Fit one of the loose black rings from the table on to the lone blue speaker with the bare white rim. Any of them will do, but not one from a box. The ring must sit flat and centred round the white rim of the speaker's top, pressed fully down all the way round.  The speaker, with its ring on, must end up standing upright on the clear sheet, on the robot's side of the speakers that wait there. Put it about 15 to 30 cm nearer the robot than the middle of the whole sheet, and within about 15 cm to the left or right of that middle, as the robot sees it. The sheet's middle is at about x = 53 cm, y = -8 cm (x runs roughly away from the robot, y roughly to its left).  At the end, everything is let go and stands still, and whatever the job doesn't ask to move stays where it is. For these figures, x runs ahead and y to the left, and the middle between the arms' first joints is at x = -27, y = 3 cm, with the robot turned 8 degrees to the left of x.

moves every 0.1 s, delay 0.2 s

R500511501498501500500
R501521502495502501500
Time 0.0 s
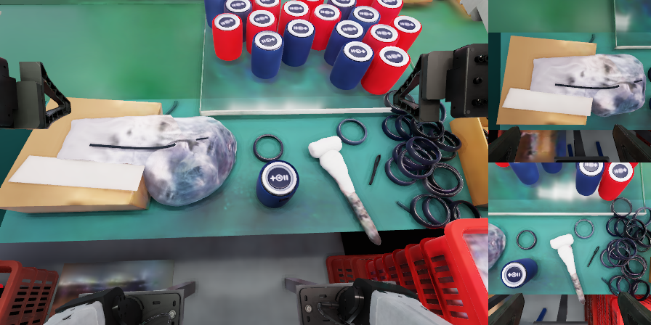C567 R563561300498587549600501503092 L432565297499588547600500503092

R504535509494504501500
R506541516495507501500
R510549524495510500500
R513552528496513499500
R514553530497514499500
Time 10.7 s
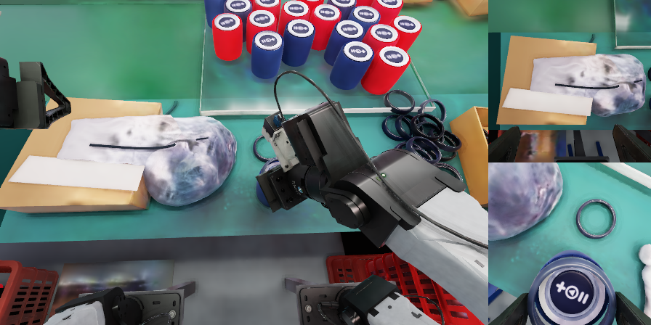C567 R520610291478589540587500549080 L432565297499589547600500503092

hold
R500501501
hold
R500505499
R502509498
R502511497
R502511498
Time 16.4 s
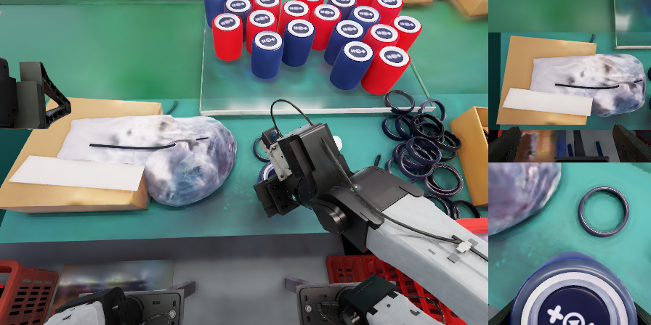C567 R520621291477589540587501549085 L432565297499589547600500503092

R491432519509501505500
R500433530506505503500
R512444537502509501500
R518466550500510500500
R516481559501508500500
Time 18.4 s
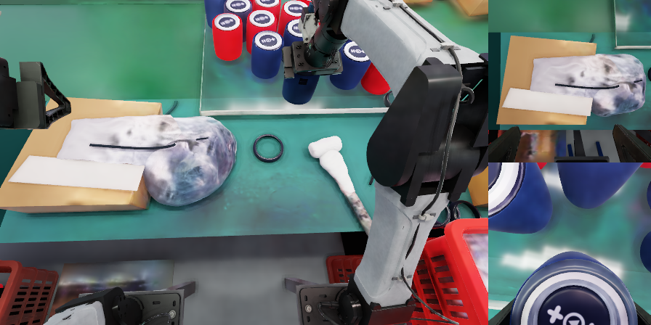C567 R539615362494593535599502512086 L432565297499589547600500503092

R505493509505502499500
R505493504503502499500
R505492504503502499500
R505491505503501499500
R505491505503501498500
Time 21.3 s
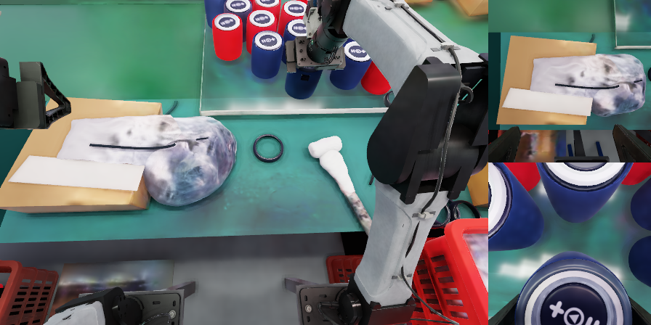C567 R541613368497591542600500508091 L432565297499589547600500503092

R499517495495500500500
R499513496496500500500
R500508496
R500504496
R500490496501500500500
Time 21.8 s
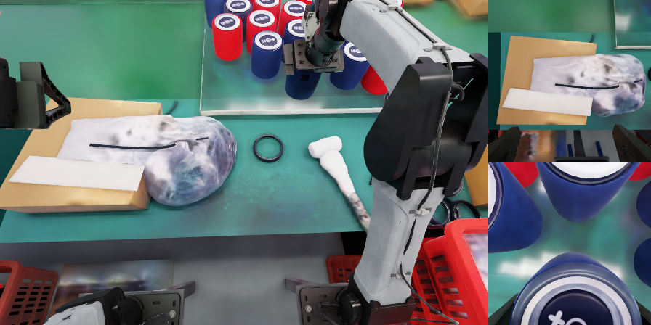C567 R541617367496592539600500509091 L432565297499589547600500503092

R500478495503500500500
R501458490505500500500
R501436486507500500500
R502424482508500500500
R502420482509500500500
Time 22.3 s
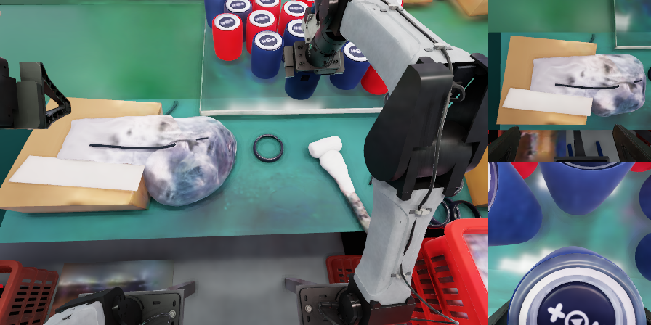C567 R542614363497593535600500509091 L432565297499589547600500503092

R502437483506500500500
R502456483503500500500
R501471490
R500477496504500500500
R500476500506500500500
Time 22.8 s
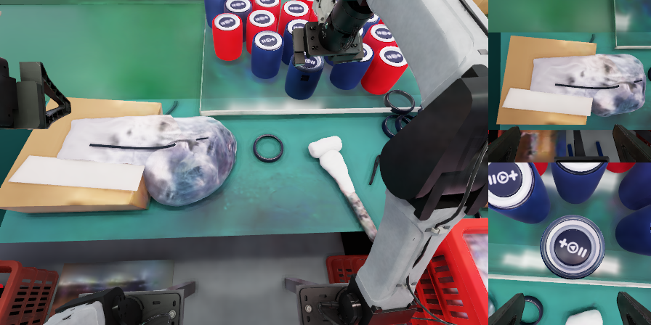C567 R542599356497594534600500509091 L432565297499589547600500503092

R500476500506500500500
R500476500506500500500
R500476500506500500500
R500478500506500500500
R500483500504500500500
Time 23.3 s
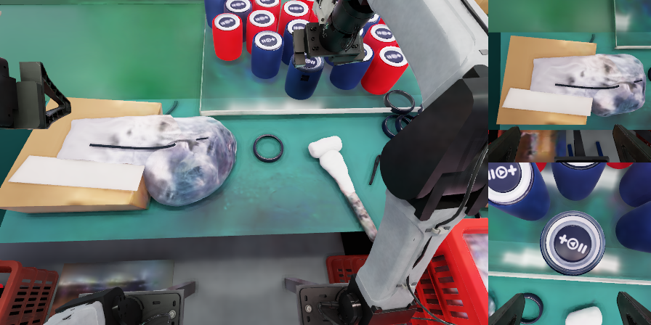C567 R542599356497594534600500509091 L432565297499589547600500503092

R500491501
hold
R499505500
R499506500
R499506500
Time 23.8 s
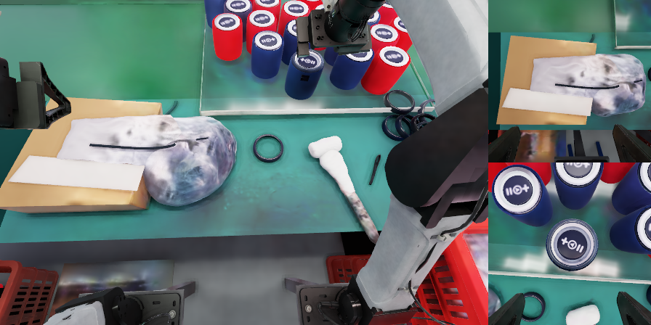C567 R542592356496592539600500509091 L432565297499589547600500503092

R499505500
R500505500
R500505500
R500505500
R500505500
R500505500
R500505500
R500505500
R500505500
R500504500
R500505500
R500504500
R500504500
R500503500
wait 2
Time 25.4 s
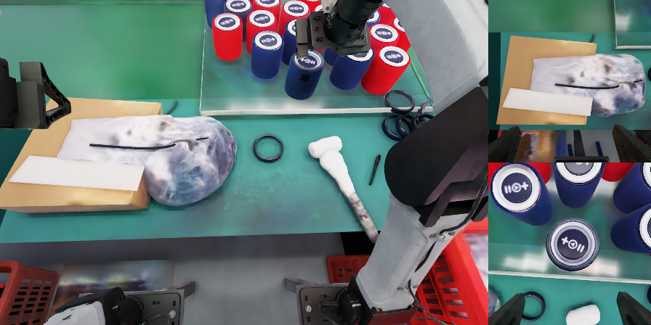C567 R542593356496592538600500509091 L432565297499589547600500503092

done
